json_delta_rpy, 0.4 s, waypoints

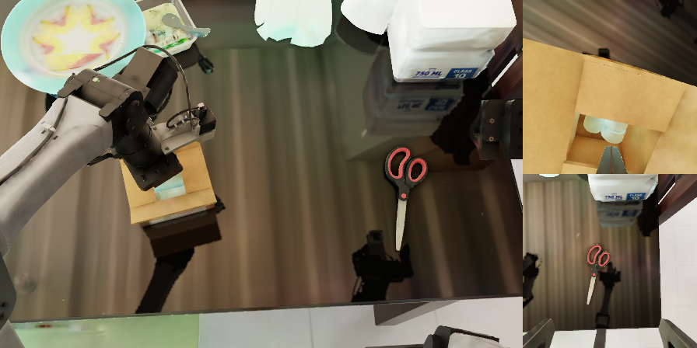R 272 -359 302, 45 -1 -89, -4 -100 0, 91. L 318 110 105, 3 -17 -98, -88 -48 6, 0. Camera -4 -4 858, 38 -5 -92, -6 -100 4

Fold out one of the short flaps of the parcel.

{"right": {"position": {"x": 0.0, "y": 0.0, "z": 0.1}, "grip": 1.00}, "left": {"position": {"x": 2.8, "y": -3.9, "z": 14.6}, "rotation": {"roll": -5.1, "pitch": 0.2, "yaw": 22.6}}}
